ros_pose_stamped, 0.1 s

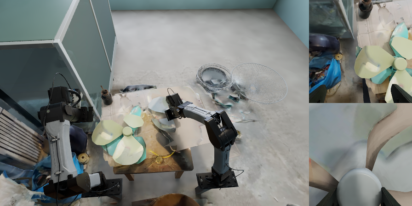R 407 -107 41, 42 14 -90, 34 -94 0, 59. L 273 354 305, 47 1 -88, 1 -100 0, 92. Camera -142 31 987, 56 -3 -83, -6 -100 -1
right_pose: {position: {x: 0.4073, y: -0.1066, z: 0.0406}, orientation: {x: -0.960, y: -0.167, z: -0.223, w: 0.036}}
right_gripper: {position: 0.0586}
left_pose: {position: {x: 0.2735, y: 0.3544, z: 0.3051}, orientation: {x: -0.970, y: -0.003, z: -0.242, w: 0.003}}
left_gripper: {position: 0.0922}

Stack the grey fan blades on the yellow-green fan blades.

right_pose: {position: {x: 0.4133, y: -0.0960, z: 0.0934}, orientation: {x: -0.954, y: -0.169, z: -0.244, w: 0.046}}
right_gripper: {position: 0.0181}
left_pose: {position: {x: 0.2735, y: 0.3545, z: 0.3053}, orientation: {x: -0.970, y: -0.003, z: -0.242, w: 0.003}}
